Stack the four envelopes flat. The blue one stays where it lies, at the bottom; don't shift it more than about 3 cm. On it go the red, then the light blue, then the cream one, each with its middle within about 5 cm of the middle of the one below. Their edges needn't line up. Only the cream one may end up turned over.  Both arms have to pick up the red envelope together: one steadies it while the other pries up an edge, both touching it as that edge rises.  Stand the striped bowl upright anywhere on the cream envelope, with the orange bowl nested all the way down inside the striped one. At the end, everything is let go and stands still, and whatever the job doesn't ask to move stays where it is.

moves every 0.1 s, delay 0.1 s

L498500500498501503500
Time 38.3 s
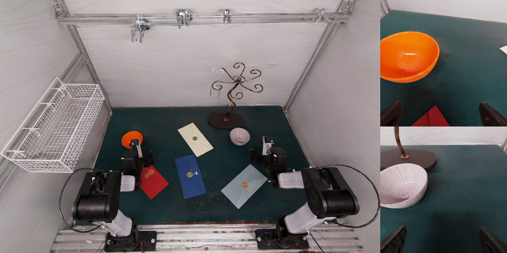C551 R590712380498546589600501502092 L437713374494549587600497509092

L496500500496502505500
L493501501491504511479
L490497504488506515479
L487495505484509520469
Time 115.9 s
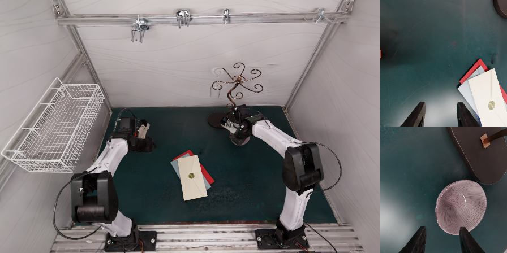C551 R560703390500591541565469570042 L450697374527586544596480479038

L447504526501519543500
L452508522498518539500
L457509518497516535500
L465509511496512528500
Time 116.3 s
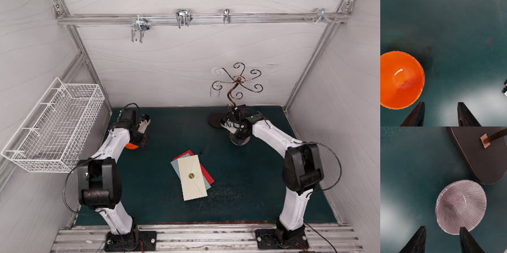C551 R560703390500591541565469570042 L438700383502591542592515463038

L471506507496510523500
L479502505497507516500
L484499505499505511500
L488497503500503507500
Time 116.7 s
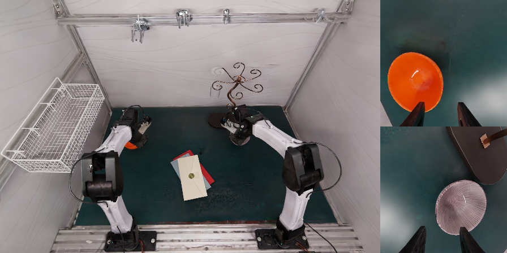C551 R560703390500591541565469570042 L432703385490592539585528455038

L491496502500502505500
L494496502500502503500
L494496502
L495496502
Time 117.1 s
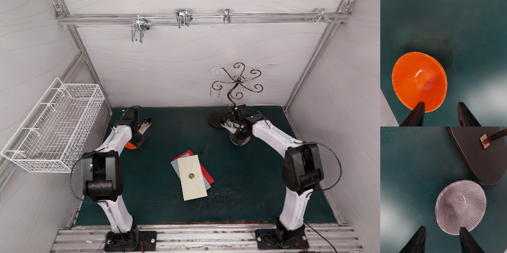C551 R560703390500591541565469570042 L431703385488591539583531453038

L495496502
L495496501
L496498499
L497500498
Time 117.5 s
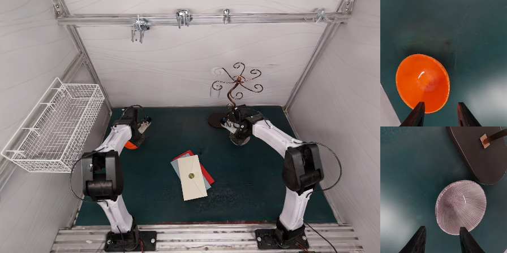C551 R560703390500591541565469570042 L430702386488591540582532453038

L499501497
L500501498
hold
hold
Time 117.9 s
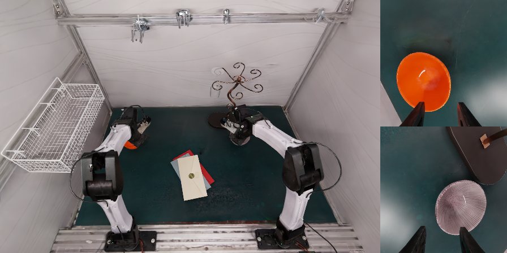C551 R560703390500591541565469570042 L430702386488591539582532452038

hold
R498504503501500501500 L502505503501499500500
R496509507502500502500 L504509507503498500500
R496517509 L505518510503499500500
R496524511 L505526511
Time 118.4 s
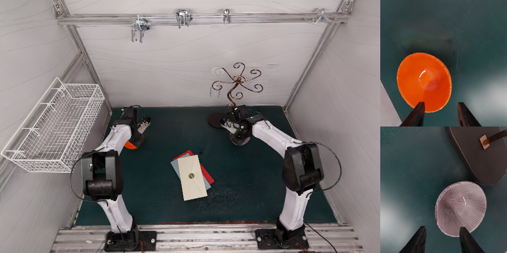C551 R560704391499591542565468569042 L430703387487590541582533453038

R497530511 L505532508
R498536510 L505532507
R499534507498500500500 L504526506501499500500
R500529506498500500500 L504521505501499500500
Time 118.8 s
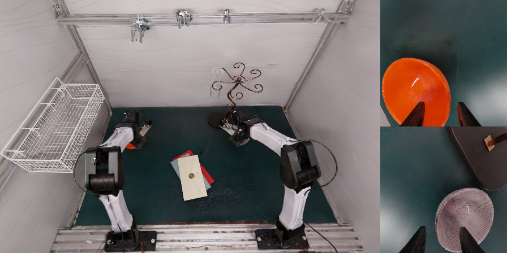C551 R559712393499590543565468569042 L430712389486591539582533453038

R501521505498501500494 L504515503
R501516503498501500494 L505512500500499499500
R502514501498501500487 L505510499499499499487
R502513500497500499489 L505508498499499499487
